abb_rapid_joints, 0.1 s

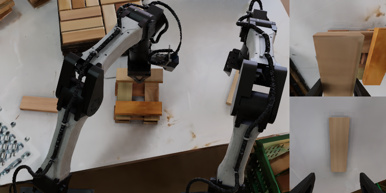R joints -12 114 92 -62 1 7, 390 -314 93, 8 -3 -100, -33 -94 0, 70. L joints -31 129 120 -80 0 59, 377 4 111, 0 0 -100, -100 -1 0, 46. Camera -297 -30 1112, 51 1 -86, 3 -100 0
T_ROB_R: MoveAbsJ [-12.2,114.2,91.7,-62.4,0.6,7.3], vmax, fine, tool0;
T_ROB_R: g_MoveTo 69.6;
T_ROB_L: MoveAbsJ [-30.6,129.2,119.6,-80.2,0.3,58.9], vmax, fine, tool0;
T_ROB_L: g_MoveTo 45.7;

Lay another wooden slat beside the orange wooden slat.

T_ROB_R: MoveAbsJ [-12.5,114.3,92.1,-62.2,0.3,7.8], vmax, fine, tool0;
T_ROB_R: g_MoveTo 69.7;
T_ROB_L: MoveAbsJ [-30.7,129.4,119.4,-80.7,-0.7,59.0], vmax, fine, tool0;
T_ROB_L: g_MoveTo 0.0;
